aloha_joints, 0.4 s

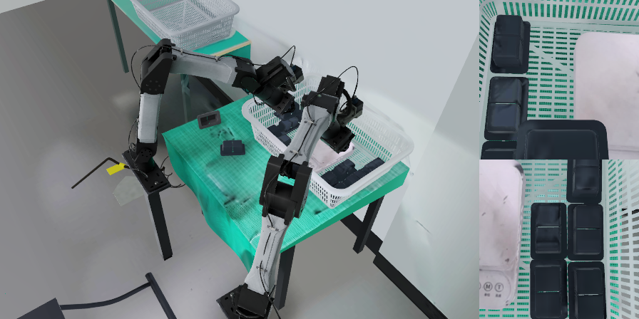R joints 33 122 124 -64 15 24, 456 -70 217, 52 3 -85, 7 -100 1, 62. L joints -24 103 84 -31 -16 -24, 456 156 185, 67 0 -74, 8 -99 7, 34. Camera -263 -656 1124, 37 56 -74, 84 -55 0
[-0.422, 1.796, 1.461, -0.548, -0.283, -0.426, 0.37, 0.572, 2.133, 2.172, -1.122, 0.265, 0.427, 0.68]

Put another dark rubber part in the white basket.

[-0.377, 1.918, 1.493, -0.423, -0.222, -0.386, 0.31, 0.584, 2.087, 2.174, -1.125, 0.291, 0.438, 0.69]
